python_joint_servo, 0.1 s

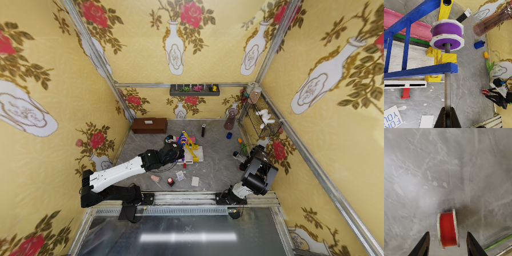R joints -38 87 48 -50 -7 -82, 200 -433 43, 9 9 -99, 70 -72 0, 44. L joints -62 74 67 -37 -18 -66, 219 9 256, 61 -45 -65, 0 -82 58, 6. Camera -134 -53 893, 65 0 -76, 0 -100 -1
right.servo_j([-0.660, 1.525, 0.831, -0.876, -0.123, -1.438])
right.gripper.move(0.044)
left.servo_j([-1.076, 1.293, 1.173, -0.645, -0.320, -1.156])
left.gripper.move(0.006)

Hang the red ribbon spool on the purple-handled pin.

right.servo_j([-0.649, 1.524, 0.829, -0.866, -0.123, -1.421])
left.gripper.move(0.000)
